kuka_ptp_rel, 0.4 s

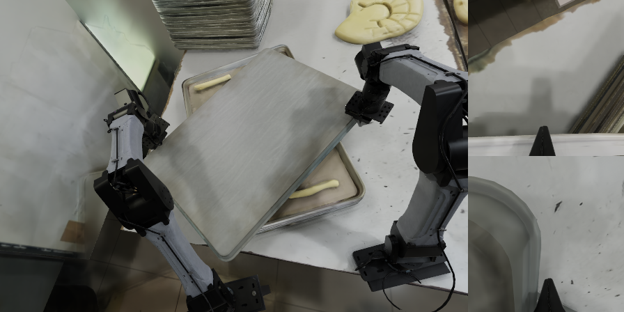R joints -12 110 83 -61 1 41, 360 -305 75, 4 -2 -100, -80 -61 -2, 0. L joints 10 132 120 -54 0 -29, 539 325 104, 39 7 -92, 59 -79 19, 0. Camera 1 22 732, 50 10 -86, -22 -95 -24

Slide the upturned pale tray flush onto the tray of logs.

R: PTP_REL {A1 3.36, A2 -5.45, A3 -8.33, A4 2.63, A5 -0.78, A6 7.16}
L: PTP_REL {A1 2.46, A2 8.34, A3 10.76, A4 -7.75, A5 0.10, A6 7.20}
